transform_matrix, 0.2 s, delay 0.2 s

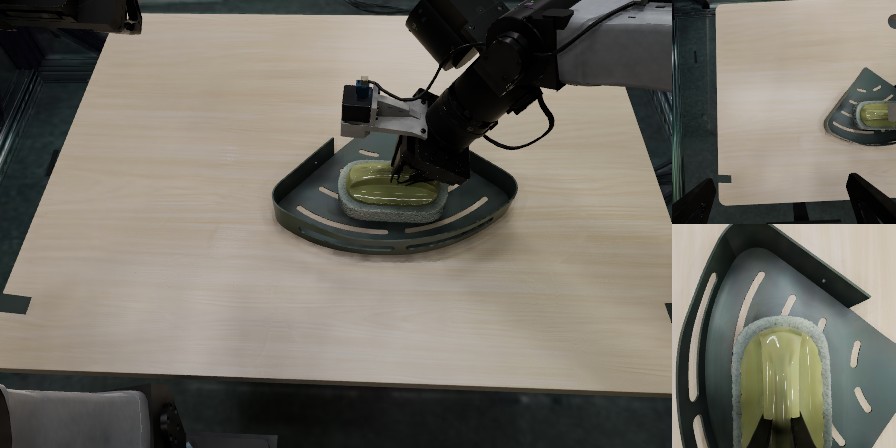R 330 86 54, 0 46 -89, 100 -4 -2, 12. L 278 353 308, 48 1 -88, -2 -100 -2, 95. Camera -47 131 555, 52 4 -85, 5 -100 -2
right matrix: 0.046 0.999 0.005 0.330 0.886 -0.043 0.462 0.086 0.461 -0.017 -0.887 0.054; gripper: 0.012
left matrix: 0.877 -0.018 0.480 0.278 -0.026 -1.000 0.010 0.353 0.479 -0.022 -0.877 0.308; gripper: 0.095

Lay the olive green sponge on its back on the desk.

right matrix: 0.147 0.989 -0.013 0.332 0.835 -0.117 0.538 0.088 0.530 -0.089 -0.843 0.122; gripper: 0.000
left matrix: 0.875 -0.015 0.484 0.281 -0.020 -1.000 0.005 0.352 0.484 -0.014 -0.875 0.307
